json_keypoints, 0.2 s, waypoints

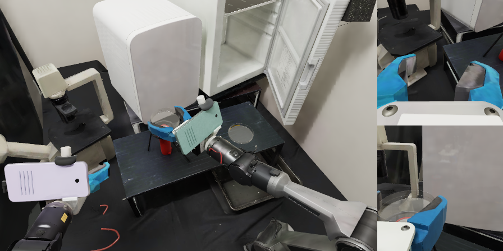R 401 -102 312, 94 34 -6, 34 -94 6, 90. L 342 145 269, 86 -31 -40, -34 -94 0, 70. Camera -121 37 839, 63 -27 -73, -39 -92 0
{"right": {"points": [288.0, -142.8, 319.3, 381.6, -50.5, 308.2, 419.5, -153.3, 315.1]}, "left": {"points": [238.4, 182.2, 317.6, 326.7, 102.7, 269.6, 357.0, 187.2, 269.3]}}

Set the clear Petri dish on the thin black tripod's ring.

{"right": {"points": [284.3, -129.5, 316.5, 376.0, -36.4, 306.9, 415.1, -134.0, 311.8]}, "left": {"points": [238.6, 182.3, 317.6, 326.9, 102.8, 269.6, 357.2, 187.4, 269.2]}}
